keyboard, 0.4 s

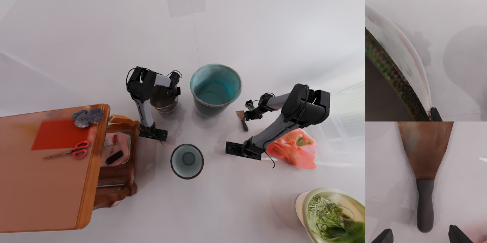R 442 819 269, -1 100 -1, 99 1 13, 56. L -133 781 493, 7 97 22, 100 -8 3, 7. Camera 916, -10 95 30, 100 10 0

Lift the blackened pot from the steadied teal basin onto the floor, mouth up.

L> w1 x7
